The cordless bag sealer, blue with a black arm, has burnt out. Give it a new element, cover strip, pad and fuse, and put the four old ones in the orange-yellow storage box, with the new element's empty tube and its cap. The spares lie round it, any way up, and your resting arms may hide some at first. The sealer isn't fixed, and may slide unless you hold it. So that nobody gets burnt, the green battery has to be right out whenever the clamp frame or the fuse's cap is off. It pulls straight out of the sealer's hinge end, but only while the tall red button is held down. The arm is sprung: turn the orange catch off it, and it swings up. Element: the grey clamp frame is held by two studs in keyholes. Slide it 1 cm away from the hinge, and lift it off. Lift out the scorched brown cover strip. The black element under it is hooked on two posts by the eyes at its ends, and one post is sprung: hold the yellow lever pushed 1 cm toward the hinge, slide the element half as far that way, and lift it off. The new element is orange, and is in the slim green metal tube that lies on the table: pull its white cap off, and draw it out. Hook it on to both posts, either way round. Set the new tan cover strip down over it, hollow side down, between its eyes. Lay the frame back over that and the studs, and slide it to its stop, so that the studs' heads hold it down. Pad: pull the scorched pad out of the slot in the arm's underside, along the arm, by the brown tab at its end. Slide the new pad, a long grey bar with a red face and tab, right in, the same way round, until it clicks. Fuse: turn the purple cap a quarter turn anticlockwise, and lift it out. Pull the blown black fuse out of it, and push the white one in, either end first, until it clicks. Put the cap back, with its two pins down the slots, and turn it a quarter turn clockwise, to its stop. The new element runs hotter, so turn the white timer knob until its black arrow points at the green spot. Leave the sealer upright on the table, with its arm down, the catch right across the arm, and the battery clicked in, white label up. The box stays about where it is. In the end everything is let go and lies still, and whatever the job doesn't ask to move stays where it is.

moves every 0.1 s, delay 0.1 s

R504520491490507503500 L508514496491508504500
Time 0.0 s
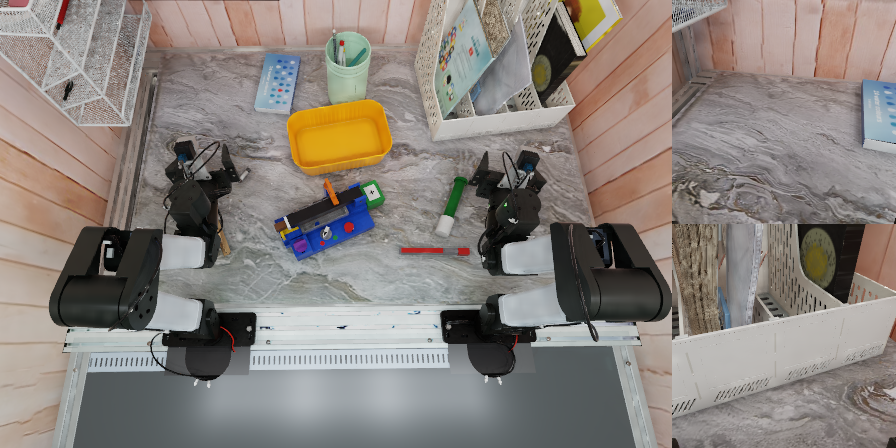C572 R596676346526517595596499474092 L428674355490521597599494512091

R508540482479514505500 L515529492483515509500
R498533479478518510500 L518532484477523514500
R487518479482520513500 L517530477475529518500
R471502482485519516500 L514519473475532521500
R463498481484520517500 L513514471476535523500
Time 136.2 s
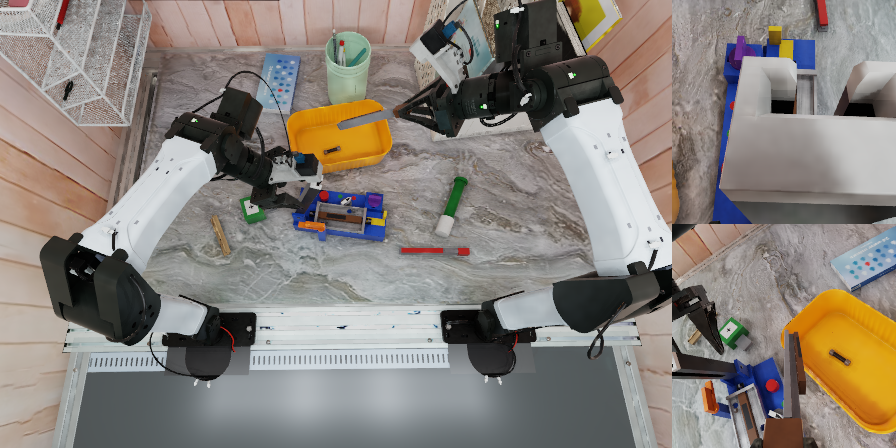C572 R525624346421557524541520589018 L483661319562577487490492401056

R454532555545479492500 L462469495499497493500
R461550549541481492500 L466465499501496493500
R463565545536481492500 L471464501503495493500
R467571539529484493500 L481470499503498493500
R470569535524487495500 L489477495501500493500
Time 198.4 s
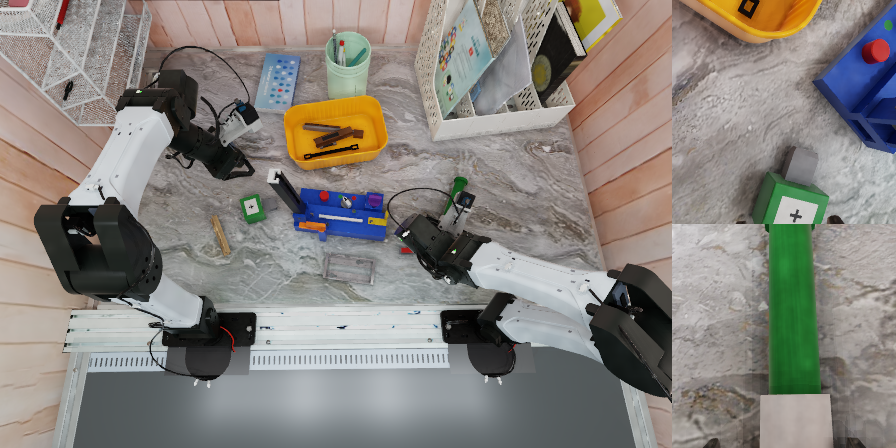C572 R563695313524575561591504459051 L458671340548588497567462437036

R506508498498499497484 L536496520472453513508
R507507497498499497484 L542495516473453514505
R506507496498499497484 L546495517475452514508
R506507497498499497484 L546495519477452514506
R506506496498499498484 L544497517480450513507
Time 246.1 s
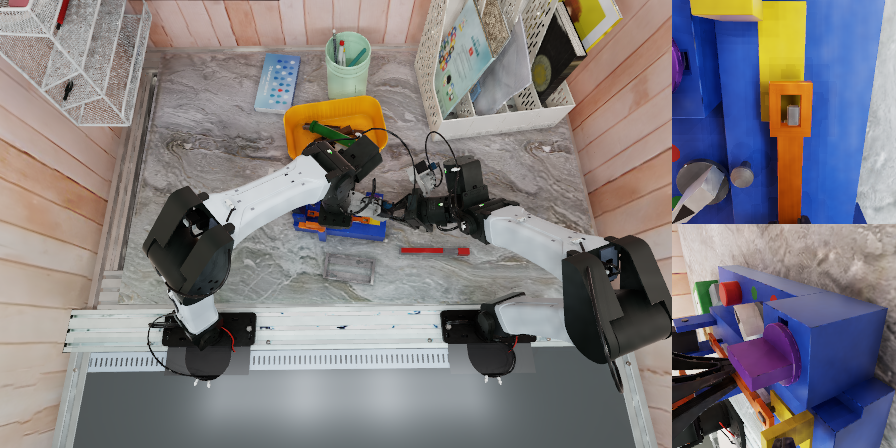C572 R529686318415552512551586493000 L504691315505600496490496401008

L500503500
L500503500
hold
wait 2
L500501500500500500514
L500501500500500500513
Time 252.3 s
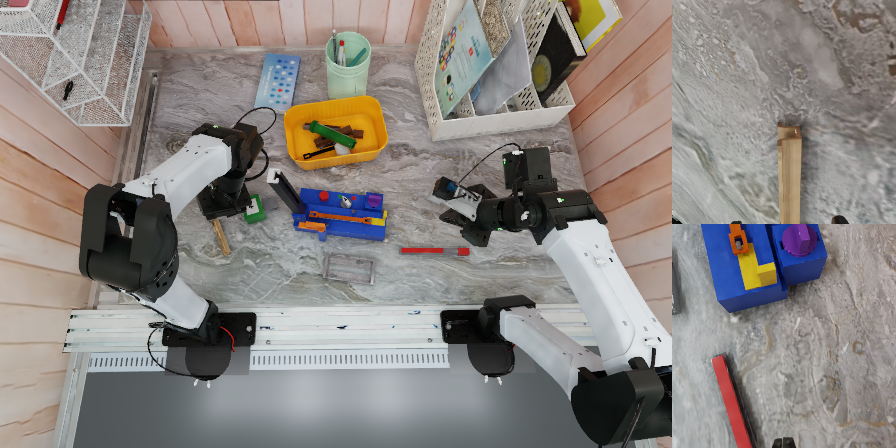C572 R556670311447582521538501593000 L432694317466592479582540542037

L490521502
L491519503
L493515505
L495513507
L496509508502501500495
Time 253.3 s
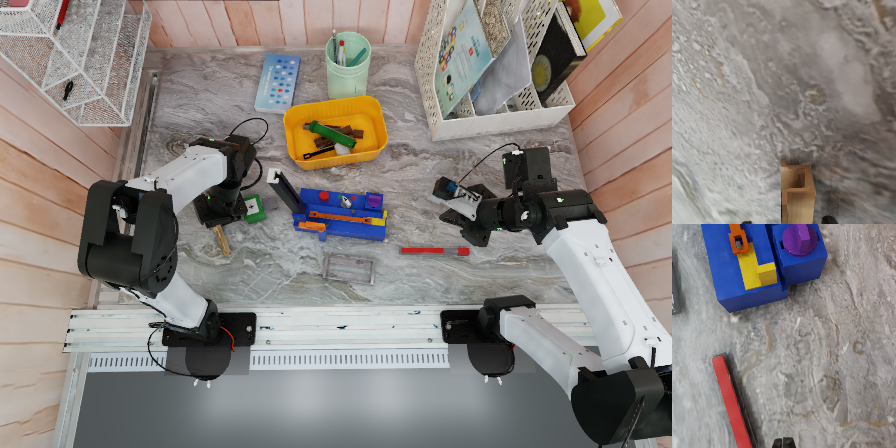C572 R556670311447582520538501593000 L429700316467592478581539543029

L498503505501501500495
L499501504501501500495
L499500503501501500493
L500500501500500500493
L500500501500500500493
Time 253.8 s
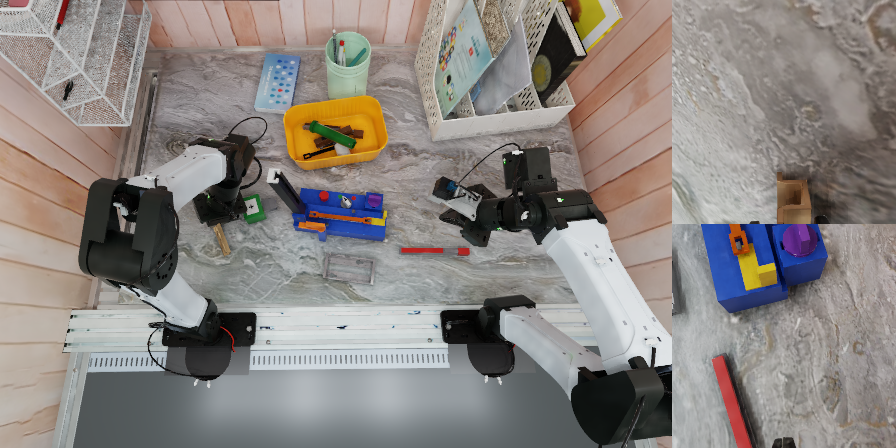C572 R556670311447582520538501593000 L429701317467592479582539542019

L500500500500500500493
L500499500500500500493
L500499500500500500494
L500499500500500500495
L500499500500500500495
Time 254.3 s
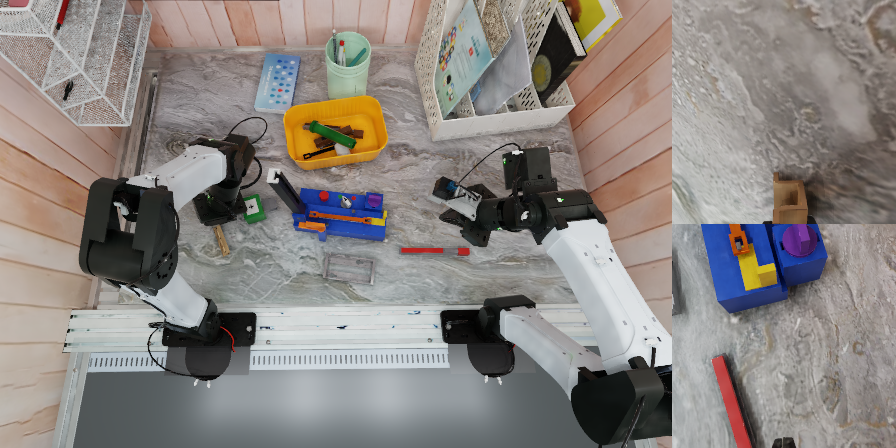C572 R556670311447582521538501593000 L429701317467592479582539542012

L500499500500500500495
L500492498499500500506
L500486496
L500480498
L500477500501500499500
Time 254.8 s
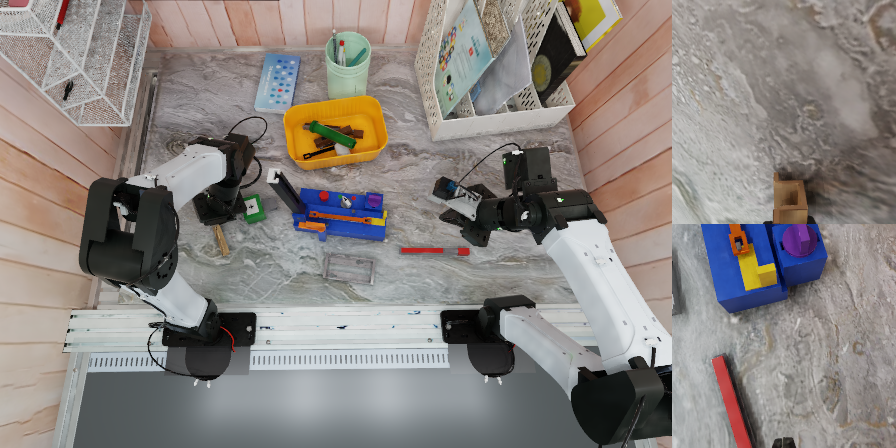C572 R556670311447582521538501593000 L429699317467592478582540542012

L500480501
L500485499
L500491497
L501493497
L501493498
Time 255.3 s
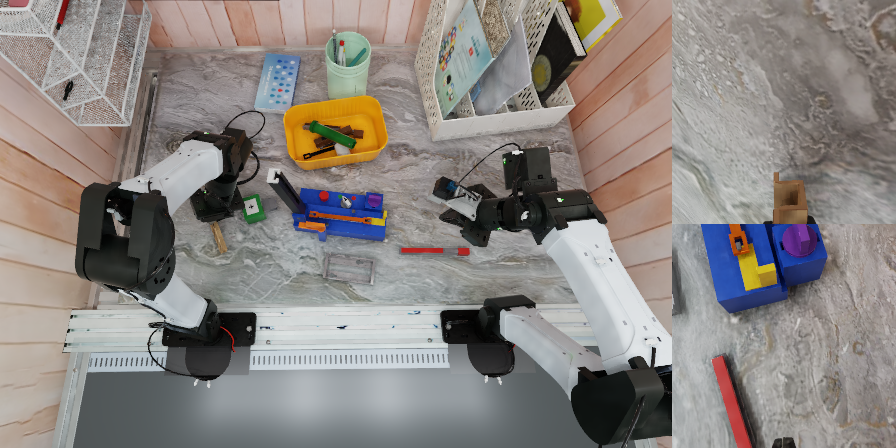C572 R556670311447582521538501593000 L429696317467592479582539542012

L501493498
L501494499
L501496500
L501498500
hold
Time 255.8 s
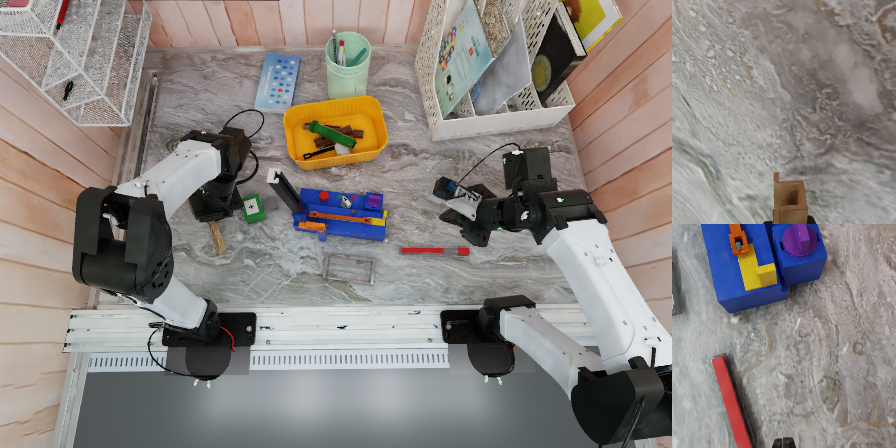C572 R556670311447582521538501593000 L429695317467592479582539542012

hold
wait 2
R491495498496501505506 L505489496502498498500
R481490497493502511506 L508478492504497497500
R465479499488502520511 L515465481512493494500
R452471502485501527510 L519458471520488491500
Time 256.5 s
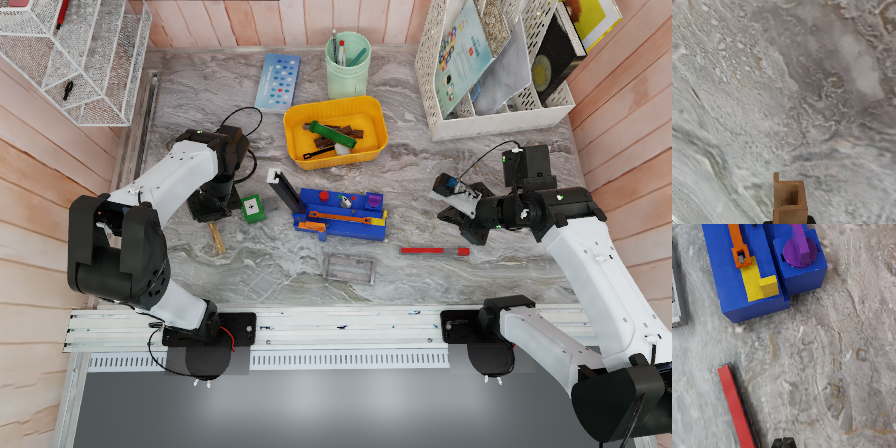C572 R552668311441579518539509591005 L430689316470594484582534546012

R438461507483499533518 L531463463523487489500
R430455510482499537513 L540473460521486488500
R427453509481497537519 L547482463519487488500
R428453507481496536513 L548486467519486488500
R438462501482495530516 L548484474522487488500
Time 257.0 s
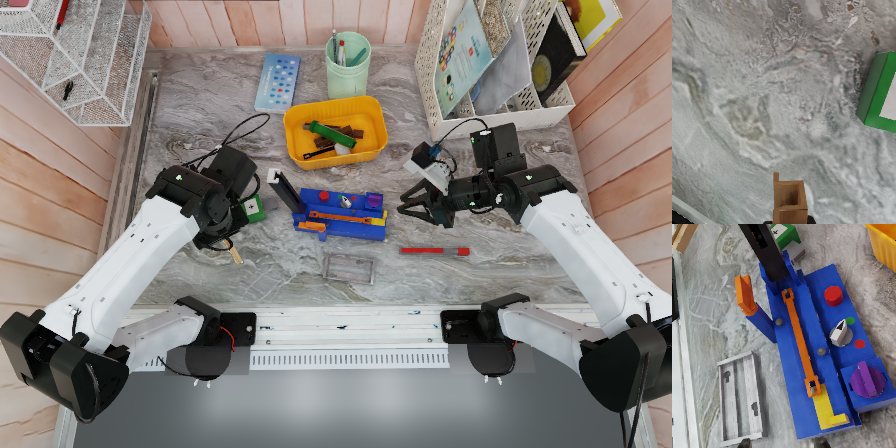C572 R528656315414551501527543586034 L446672304486598516582502557012

R448470496484495525509 L548481481524487488500
R464482493487496518508 L549478493527488487500
R476493491489496512500 L552472504530489485500
R487498495493498507500 L559466513533491482500
R493500497497498504500 L565463519534493480500
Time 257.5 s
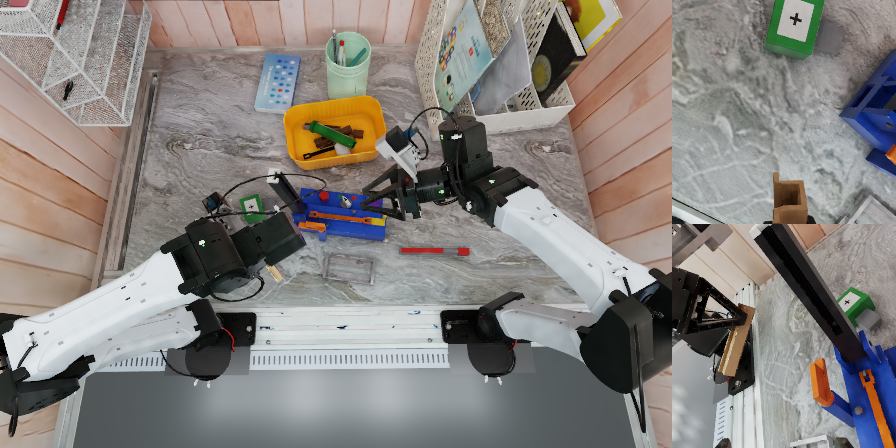C572 R513649313405530490511561578046 L470661296505588547580468551012

R496502498 L565467524531494480500
R498504497 L563470528528495479500
R498505497 L548475537524495482500
R499505497 L536479544522494485500
R499505497 L521486546517494490500
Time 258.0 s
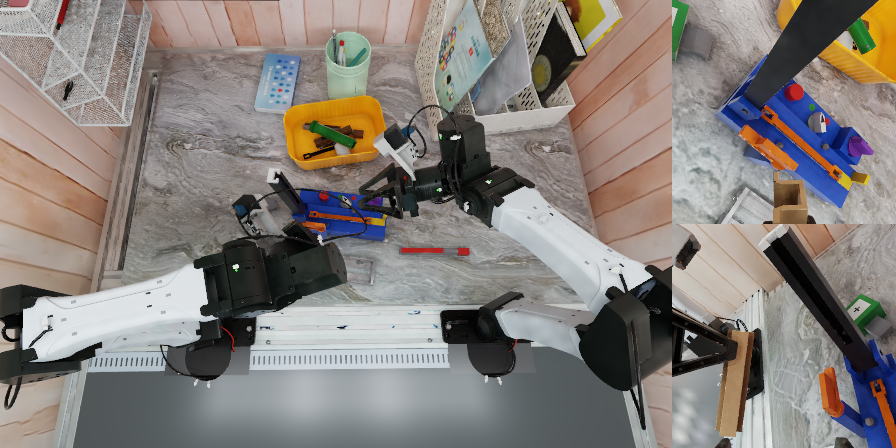C572 R513649313405528489509562578046 L486652304518571568571443542012

R499505498 L510494545514494494500
R499503499 L506501534510496498500
L506503525507498499500
L509502516506500499500
L508503511505500500500
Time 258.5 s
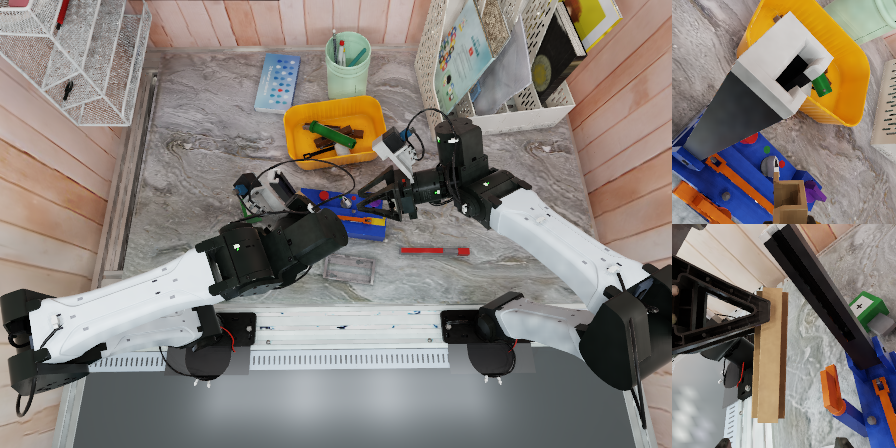C572 R513650313405528488509562578046 L487650315517564575565435540012

L507504507503500500500
L506504506503499500500
L505504506
L506504506
L505503505
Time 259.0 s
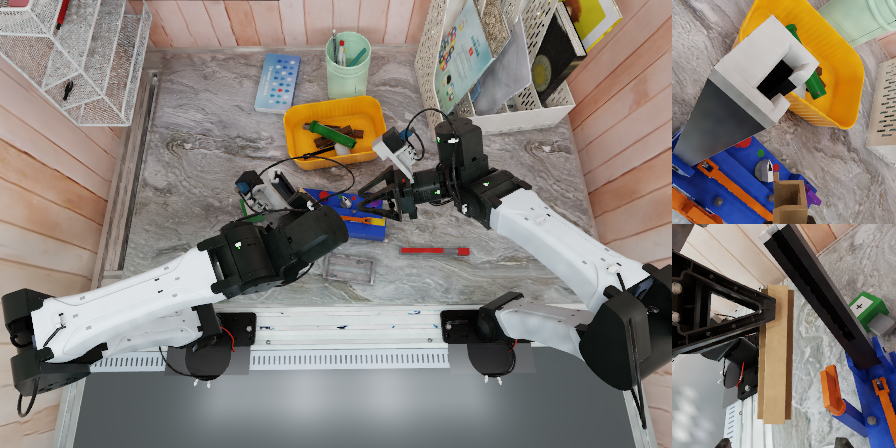C572 R513650313405528488509562578046 L488651316517563576565435539012

L503501504
L501499502
hold
hold
hold
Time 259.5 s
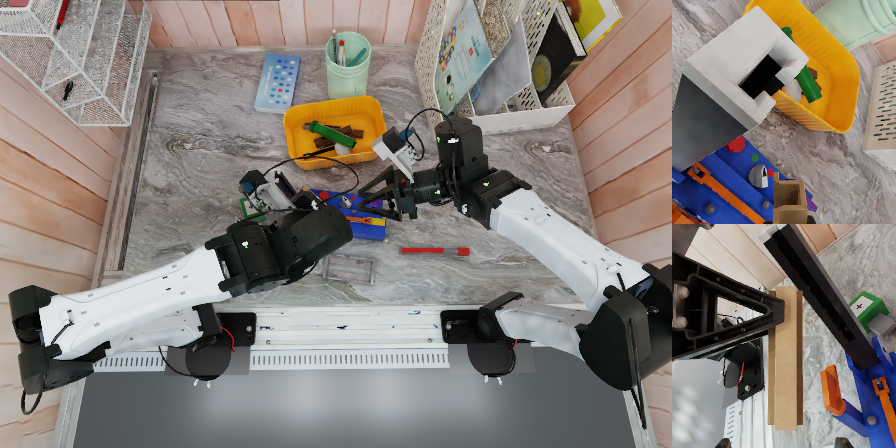C572 R513650313405528488509562578046 L489651317517561577564434538012

hold
R491500502501502501500
R482500504502503502500
R476502503502503502500
R475501505502503502500
R484499506502504502500
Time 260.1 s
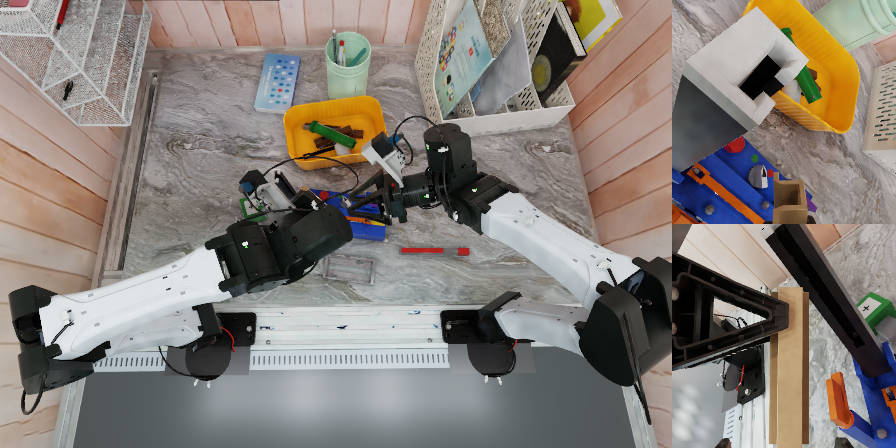C572 R506652311405528487507562578046 L489651317517561577564434538012

R486499505502503502500
R488500504501503501500
R487501502
R490501502500501501500
R492501503
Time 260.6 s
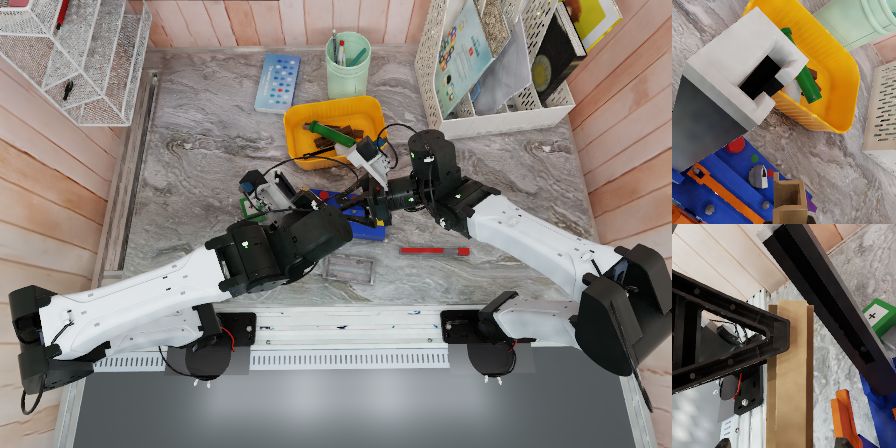C572 R501654311405527487507562578046 L489651317517561577565434538012

R492501503
R491501502500502500500
R493500502
R494499504500502500495
R494499505501502501495
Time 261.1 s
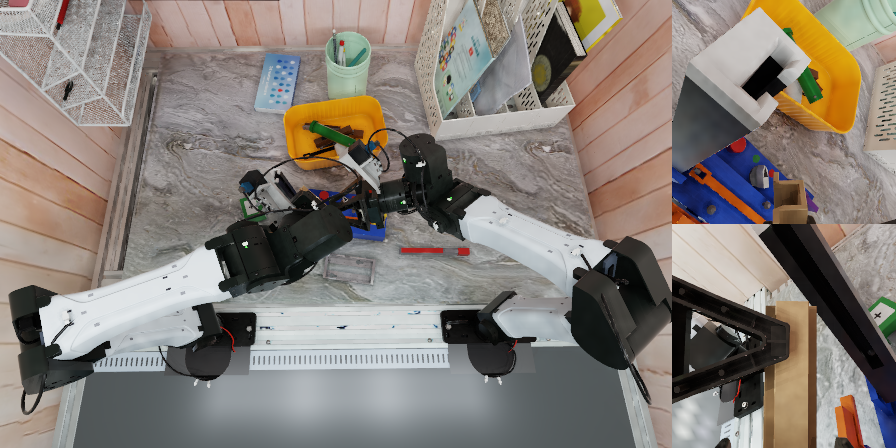C572 R499655310405528487507562578045 L489651317517561577565434538012

R495498504501502501493
R496496504501502501493
R498495504501502501493
R499496504501502501493
R499496504501502501495
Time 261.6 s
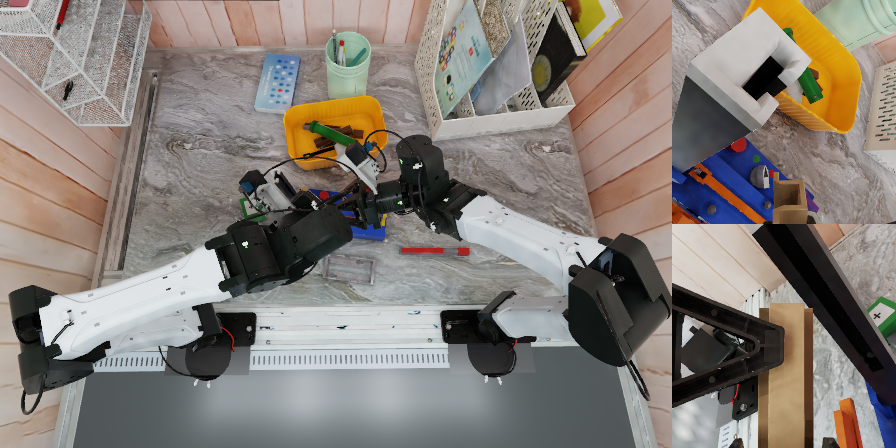C572 R498656310405528487508562578032 L489651317517561577565434538012

R499496504
R499496503
R499497502
R499497501
R500497501501500500495
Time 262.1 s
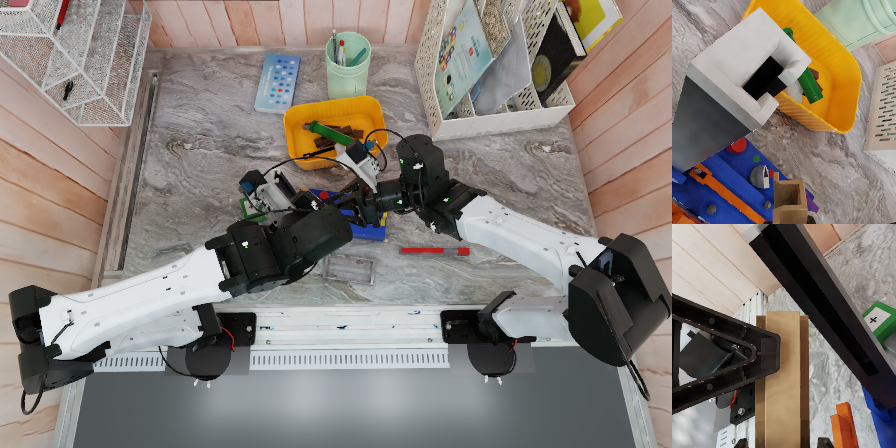C572 R497655311404527489509562578030 L489651317517561577565434538012

R500498500501500500495
R500498500501500500493
R500498500501500500493
R500498500501499500493
R500498500500499501493
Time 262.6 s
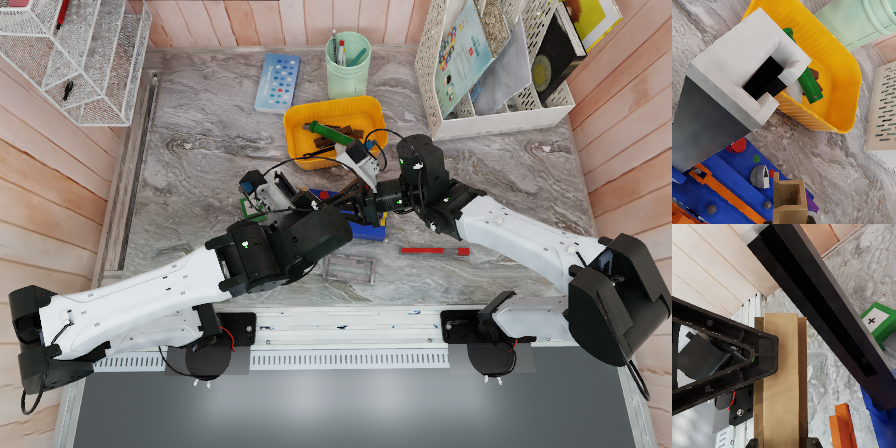C572 R497655311404527489509562578019 L489651317517561577565434538012

R500498500500499501493
R500498500501500501493
R500498501501500500494
R500498501501500500495
R500498501501500500495
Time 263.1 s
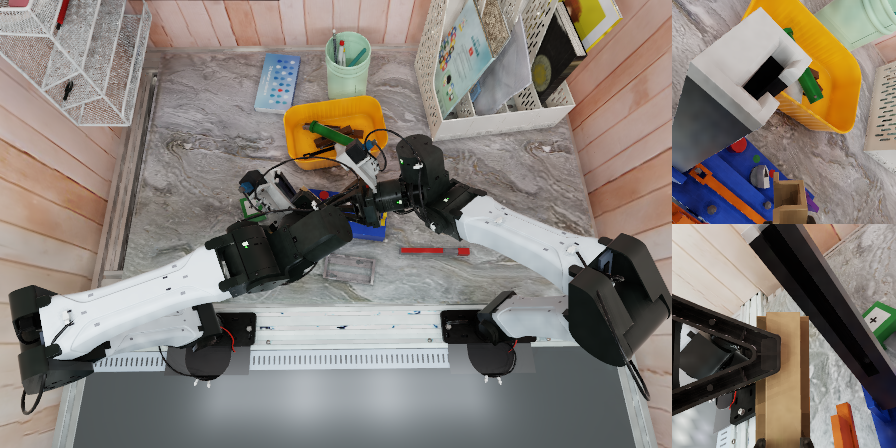C572 R497655311404527489509562578015 L489651317517561577565434538012

R500498501501500501506
R500498501
hold
hold
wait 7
L500500500500501500520
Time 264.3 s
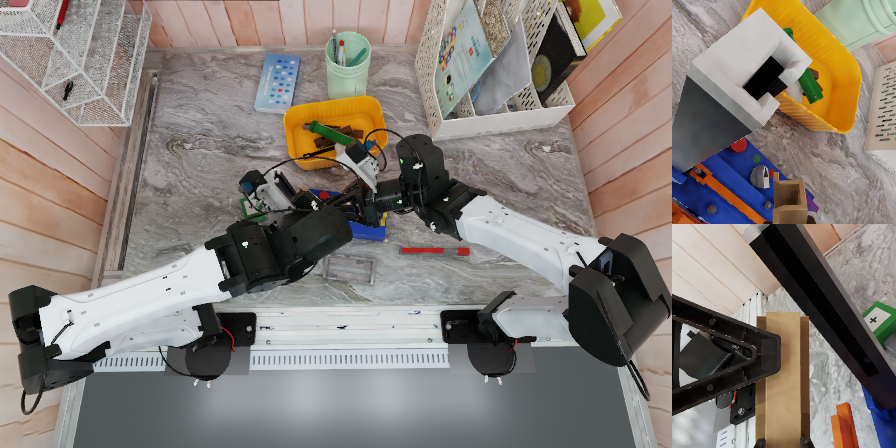C572 R497655311405527489509562578015 L489651317517561577565434538012

L500500500500500500520
L500501500500500500512
R501503498
R501504497497500498500
R501505498497500498500
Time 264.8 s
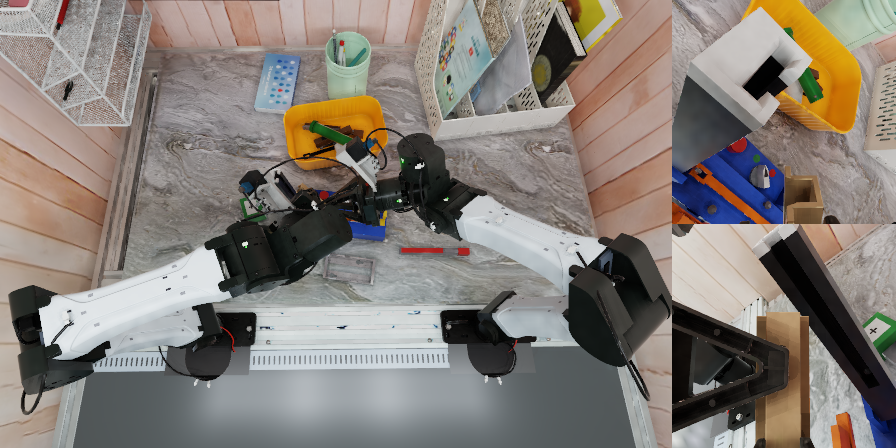C572 R497654311404526490507560580015 L489651317517562577565434538031

R502505498497500498500 L496500495499499502500
R502504498497500498500 L492499489498498503500
R517518495499495488500 L494491483499499502500
R533531491500491479500 L498480479501500499500
R542531497505490475500 L499475483502500498500
R545529499507489474500 L497476489503498497500
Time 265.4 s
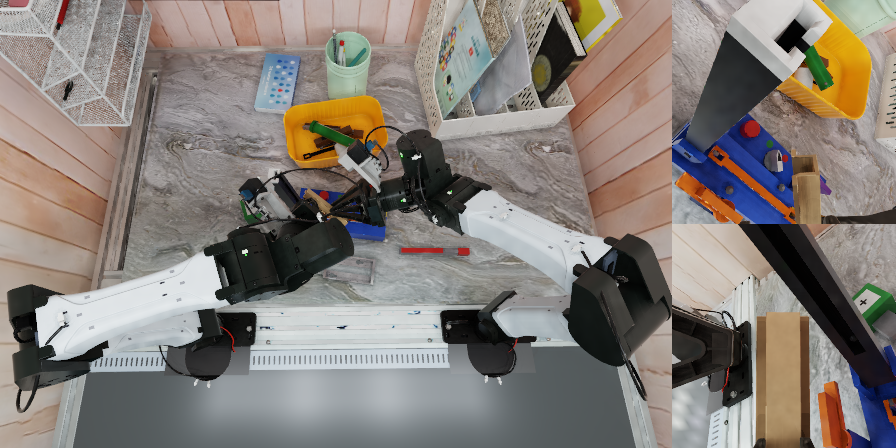C572 R505658313410541486514557581015 L489649310519564575567436538031

R541529509511489471500 L495484496503496499500
R538533521515491468500 L495490499503496500500
R527539529520492466500 L496491501503497500500
R519542530525493464500 L497492502503497499500
R499542514528492468500 L498492502503498499500
